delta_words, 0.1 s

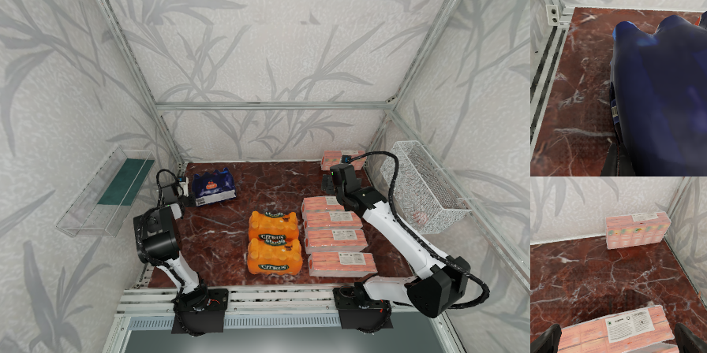R 291 617 489, 23 55 80, 97 -8 -23, 91. L -382 822 557, -1 63 78, 100 -4 4, 0. Camera 901, -1 77 64, 100 1 0

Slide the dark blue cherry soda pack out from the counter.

R open 1 L right 53 down 15 near 17 tipnear 3 cw 4 tipright 3
